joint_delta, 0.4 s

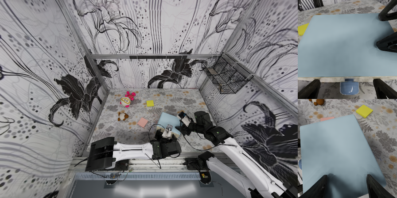R joints 22 50 42 -40 -19 -18, 218 -160 181, 48 54 -69, 74 -67 0, 66. L joints -82 94 60 -18 -44 -43, 170 -67 140, 76 -32 -56, -41 -91 -3, 90. Camera -55 59 799, 64 0 -77, -1 -100 0

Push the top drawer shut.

R507507476480510494501 L464453477456488461501
